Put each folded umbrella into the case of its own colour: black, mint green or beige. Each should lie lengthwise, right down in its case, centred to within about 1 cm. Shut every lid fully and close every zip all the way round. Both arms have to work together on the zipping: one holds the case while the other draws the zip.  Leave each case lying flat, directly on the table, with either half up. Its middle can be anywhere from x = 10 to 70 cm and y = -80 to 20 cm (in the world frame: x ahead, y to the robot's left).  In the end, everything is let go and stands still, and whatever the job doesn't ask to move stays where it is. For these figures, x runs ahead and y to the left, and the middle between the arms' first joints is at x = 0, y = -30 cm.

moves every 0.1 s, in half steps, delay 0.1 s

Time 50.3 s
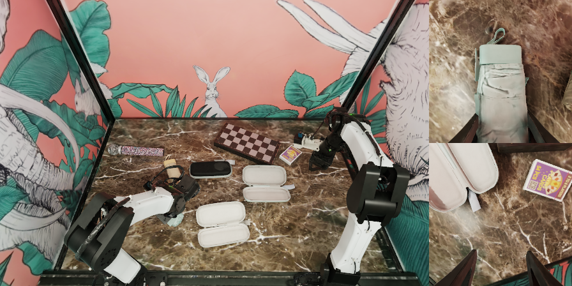C551 R590692385486599509549499587060 L447720348462588530562500578049

L504376504503500497483
L519362506
L530364497
L552394493496514502490
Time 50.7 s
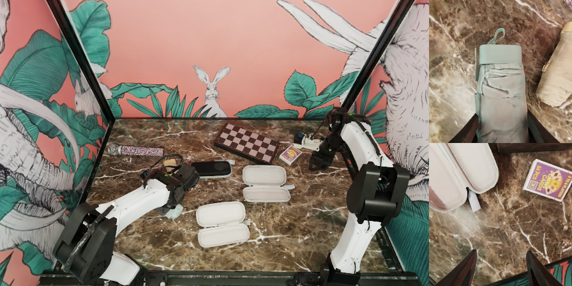C551 R590692385486599509549499587060 L448706350463587532562498578049

L572424492496530502490
L583460494493550505490
L589478502496566504490
L603484511497580503490
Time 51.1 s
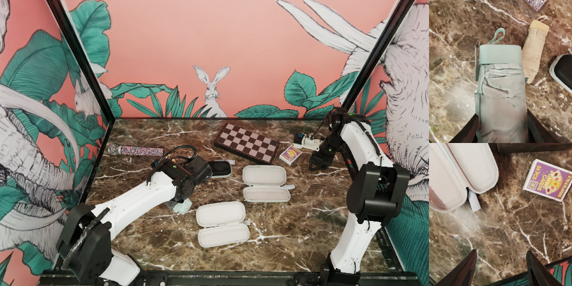C551 R590692385486599509549499587060 L460692350468587537575500567049

L619484520501588499490
L632482526502592494490
L640482529504594493490
L646480531504596490490
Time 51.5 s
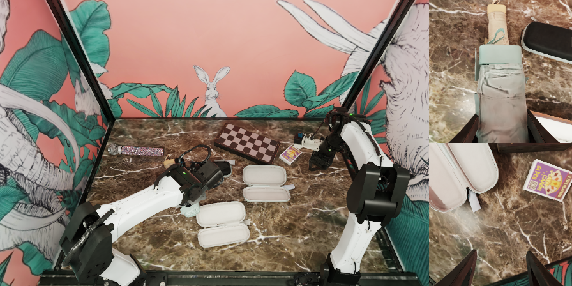C551 R590692385486599509549499587060 L474693351481588543595505531049

L652476531505596488490
L656472532506598487490
L659468529508600485490
L662466526506600484490
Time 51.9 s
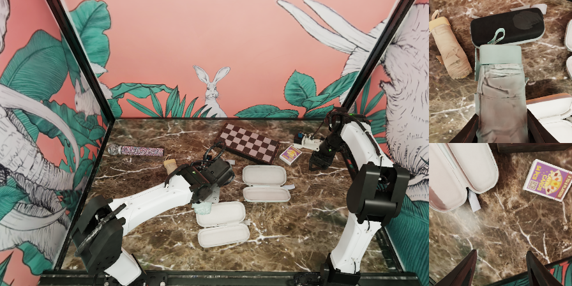C551 R590692385486599509549499587060 L491695354500590544599507487049

L664464523506602484490
L666462522506602481490
L664462517506604481490
L662460513506604481490
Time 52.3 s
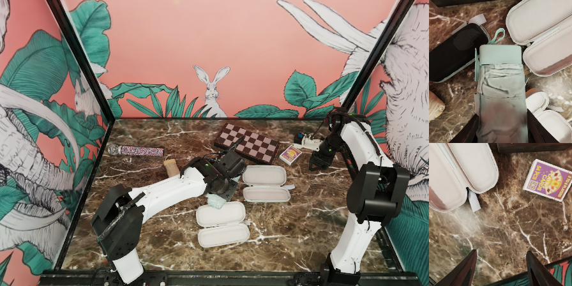C551 R590692385486599509549499587060 L509696357518591536583505445049

L662458511506604478490
L653460505505604480490
L643464499503604481490
L631474494501598484490
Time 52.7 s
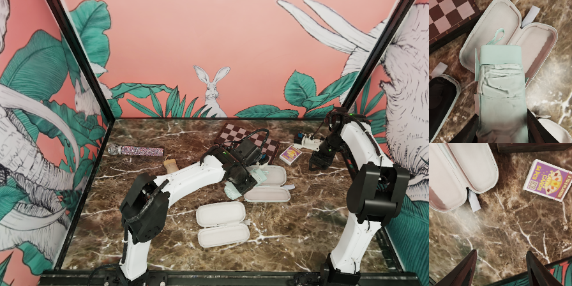C551 R590692385486599509549499587060 L529695361534591523550503414049

L623484489498592485490
L600506482498576485490
L578524476496562486490
L552514469496542486490
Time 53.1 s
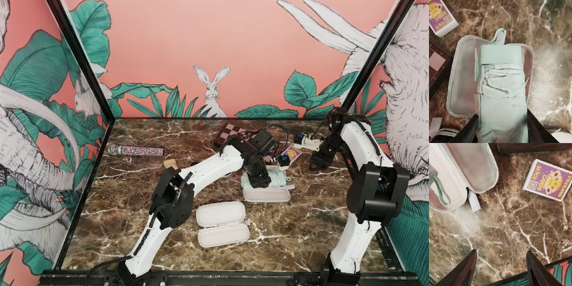C551 R590692385486599509549499587060 L544699364541591508515502401049

L545490473496528483490
L543464479499518480490
L544456483499514477490
L543456485500512479490
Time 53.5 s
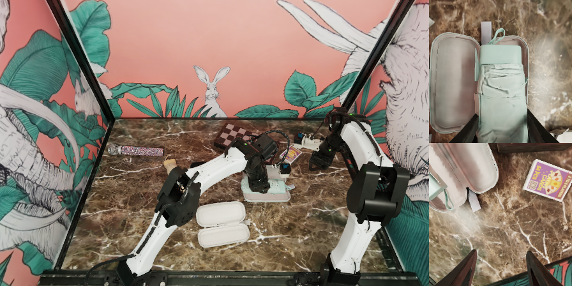C551 R590692385486599509549499587060 L545704362539592502504500400049

L543460485499510477490
L538466488499510480490
L529474491499506486490
L518478498501504490490
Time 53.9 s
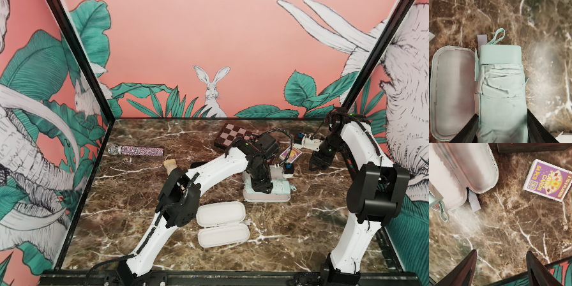C551 R590692385486599509549499587060 L548701360544590500501499400049

L510488501501500493490
hold
hold
L493504499
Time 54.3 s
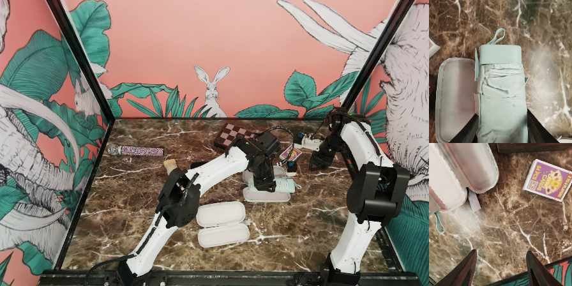C551 R590692385486599509549499587060 L551699361548588500499500400049

L493504499
L493500499
L496494502
L496494502
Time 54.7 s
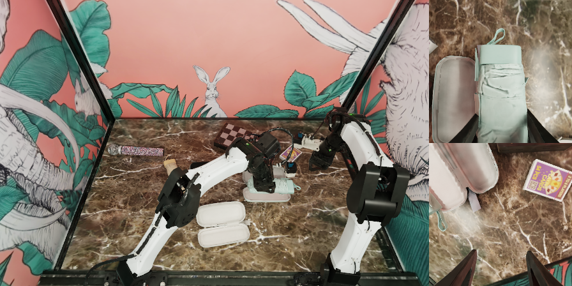C551 R590692385486599509549499587060 L551700360547588499499500400049

L496492502
L496492502
L497492503
L497490503
L499490501
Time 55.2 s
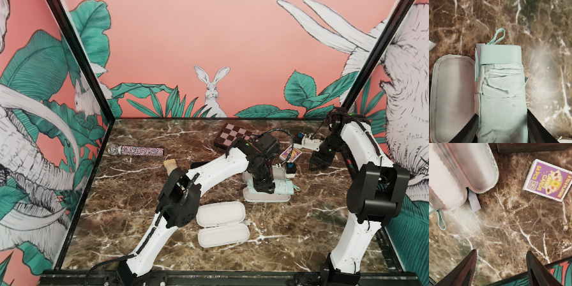C551 R590692385486599509549499587060 L550701360547588499499499400049

L499490501
L499494501
hold
hold
